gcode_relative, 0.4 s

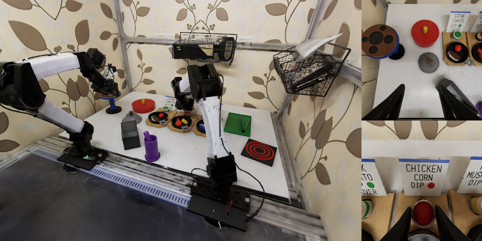R 483 -25 66, 69 -1 -73, 0 -100 1, 44. L 256 322 199, 57 0 -82, -1 -100 0, 67. Camera -390 -300 533, 80 29 -52, 34 -94 0

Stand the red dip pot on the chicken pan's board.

T1 G91 G1 X-4.4 Y-0.7 Z0.7 A0.2 B-0.1 C0.1 S36.9
T2 G91 G1 X-0.2 Y-0.3 Z-0.1 A-0.1 B0.1 C0.0 S67.8
